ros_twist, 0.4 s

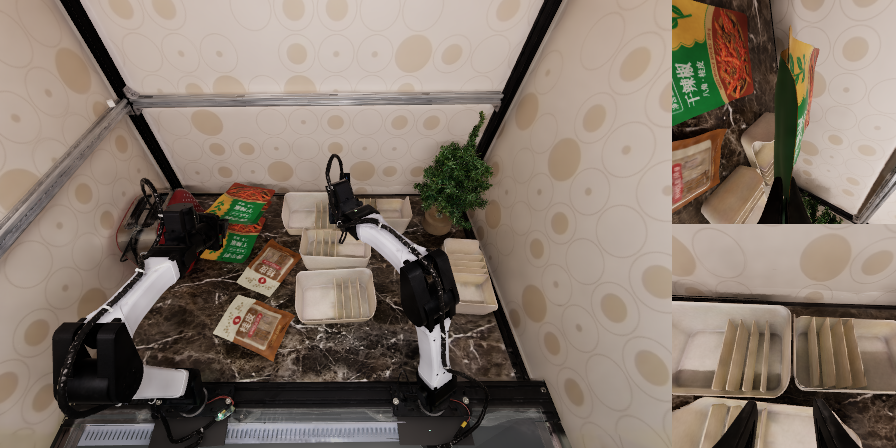R 518 -90 183, 79 1 -62, 3 -100 3, 41. L 432 271 215, 84 -20 -51, 50 -9 86, 3. Camera -123 -58 889, 63 0 -78, 0 -100 0

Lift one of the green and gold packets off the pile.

right_twist: {linear: {x: 0.068, y: -0.009, z: -0.048}, angular: {x: 0.04, y: 0.15, z: -0.08}}
right_gripper: {position: 0.040}
left_twist: {linear: {x: 0.022, y: 0.030, z: -0.111}, angular: {x: -0.01, y: 0.00, z: 0.31}}
left_gripper: {position: 0.000}
